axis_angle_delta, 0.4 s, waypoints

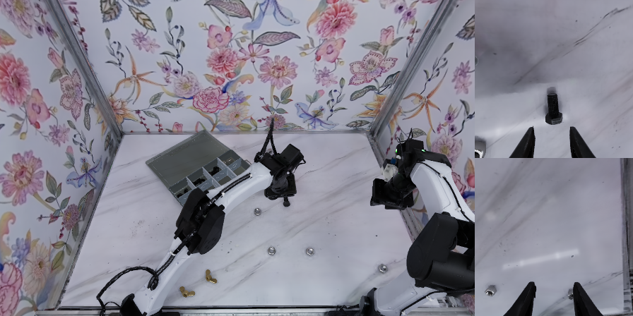R 303 -396 138, 13 0 -99, -26 -97 -3, 40. L 391 -116 68, 26 -28 -93, -4 -96 28, 37. Camera -124 40 870, 64 0 -76, -1 -100 -1

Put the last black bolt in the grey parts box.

right position: 0.0 0.0 0.0; rotation: -0.24 -0.96 0.15 0.1; gripper: 4.0
left position: 1.2 -1.4 -4.7; rotation: -0.11 0.98 -0.16 0.3; gripper: 3.7
